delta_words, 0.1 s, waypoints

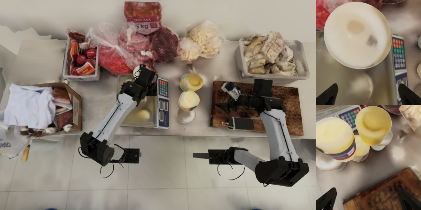R 330 749 277, -57 72 40, 58 1 82, 94. L -80 748 337, -1 87 49, 100 3 -4, 94. Camera 954, -1 95 30, 100 1 0

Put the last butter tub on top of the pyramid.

R near 1 tipaway 0 open 1 L left 9 up 3 away 10 tipaway 1 ccw 1 open 1
